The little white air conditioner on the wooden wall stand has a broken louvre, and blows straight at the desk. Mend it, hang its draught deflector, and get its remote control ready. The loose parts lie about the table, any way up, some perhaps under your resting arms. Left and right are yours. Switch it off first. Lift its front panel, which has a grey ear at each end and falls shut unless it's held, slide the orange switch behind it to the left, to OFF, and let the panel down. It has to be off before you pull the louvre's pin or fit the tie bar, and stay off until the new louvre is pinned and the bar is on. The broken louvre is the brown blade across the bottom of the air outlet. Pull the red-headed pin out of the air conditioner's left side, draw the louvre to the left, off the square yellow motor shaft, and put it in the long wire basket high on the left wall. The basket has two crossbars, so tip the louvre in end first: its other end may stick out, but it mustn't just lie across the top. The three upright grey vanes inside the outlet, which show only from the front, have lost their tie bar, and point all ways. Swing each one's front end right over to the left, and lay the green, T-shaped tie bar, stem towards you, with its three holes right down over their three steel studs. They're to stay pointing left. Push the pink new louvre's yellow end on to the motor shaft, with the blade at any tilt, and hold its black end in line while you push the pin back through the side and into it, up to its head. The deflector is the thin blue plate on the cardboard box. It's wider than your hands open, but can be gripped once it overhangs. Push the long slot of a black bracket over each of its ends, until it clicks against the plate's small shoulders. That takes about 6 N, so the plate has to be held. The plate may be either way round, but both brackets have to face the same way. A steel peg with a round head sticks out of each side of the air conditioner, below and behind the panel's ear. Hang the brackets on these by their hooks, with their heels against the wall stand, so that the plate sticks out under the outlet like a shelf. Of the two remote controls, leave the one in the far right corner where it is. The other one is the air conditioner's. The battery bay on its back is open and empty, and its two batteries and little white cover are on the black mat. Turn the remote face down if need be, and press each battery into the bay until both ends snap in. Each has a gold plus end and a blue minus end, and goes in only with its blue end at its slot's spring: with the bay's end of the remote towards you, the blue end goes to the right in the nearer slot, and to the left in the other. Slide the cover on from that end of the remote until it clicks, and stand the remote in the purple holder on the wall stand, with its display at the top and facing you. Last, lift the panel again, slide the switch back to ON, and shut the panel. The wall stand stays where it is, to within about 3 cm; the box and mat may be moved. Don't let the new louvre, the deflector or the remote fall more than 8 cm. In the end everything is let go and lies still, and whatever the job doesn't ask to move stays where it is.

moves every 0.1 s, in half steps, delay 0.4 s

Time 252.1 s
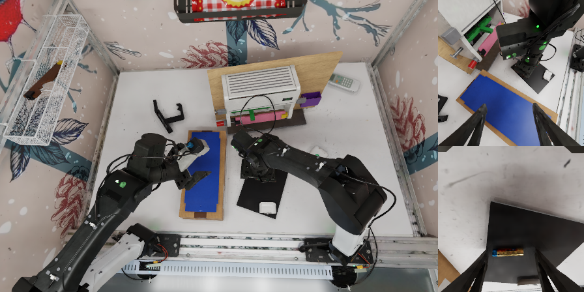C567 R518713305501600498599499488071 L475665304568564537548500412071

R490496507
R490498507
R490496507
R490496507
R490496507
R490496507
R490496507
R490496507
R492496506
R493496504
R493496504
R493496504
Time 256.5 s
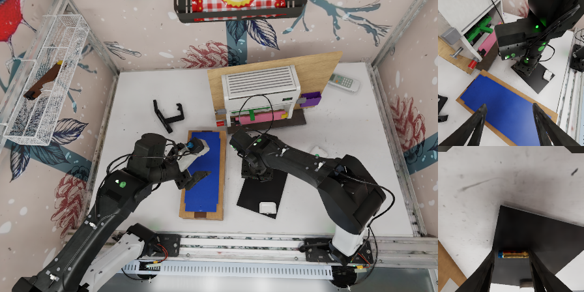C567 R516713306499600500600501490050 L475665304568564537548500412071

R506498497499502499494
R504498498499502499495
R506498497499502499495
R506498497499502499507
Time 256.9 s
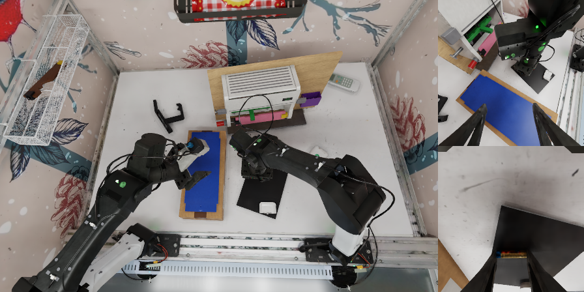C567 R516713306499600501600501490044 L475665304568564537548500412071

R506498497
R506498497
R506498497
R506498497
R504498498
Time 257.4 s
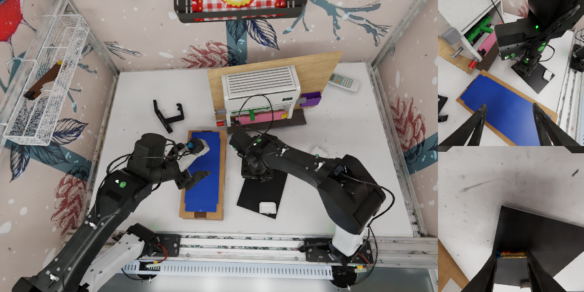C567 R516713306499600501600501490044 L475665304568564537548500412071

R506498497
R504498498
R504498498
R504498498
R504498498
R504498498
R504498498
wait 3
R506468503500504500500
R510440504501508501500
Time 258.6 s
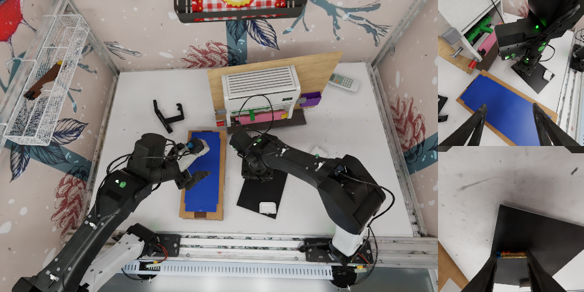C567 R516713306499600500600501490044 L475665304568564537548500412071

R534432502500518500500
R561434500500526500500
R585446498500536500500
R596462495497542500500
R579480487496534499500
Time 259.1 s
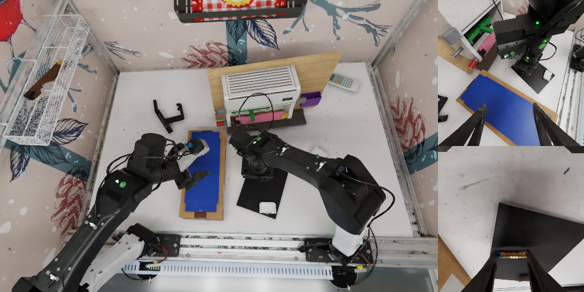C567 R517708306500600499599500488044 L475665304568564537548500412071

R576486490496536499500
R576486492499536501500
R569486491499532501500
R578482494499536501500
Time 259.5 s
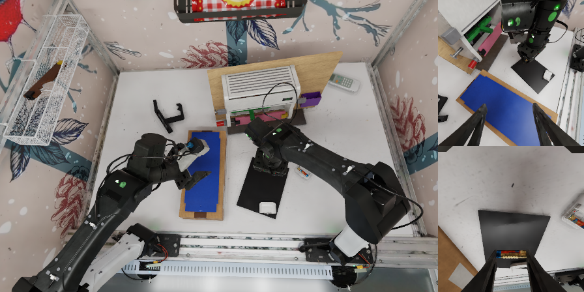C567 R530701308500600499595500468044 L475665304568564537548500412071

R578482494499538501500
R568488490499532501500
R570494490499532501500
R562498490500530500500
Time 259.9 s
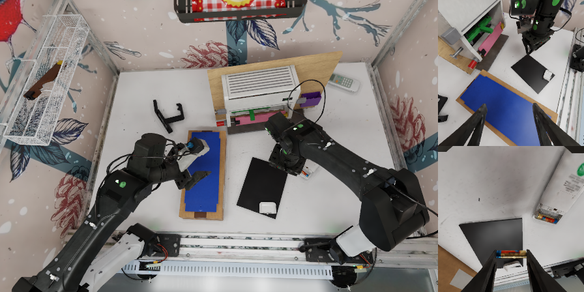C567 R541699309500600499588500452044 L475665304568564537548500412071

R549502489499522501500
R537514493500514500500
R523526497501508501500
R516528498
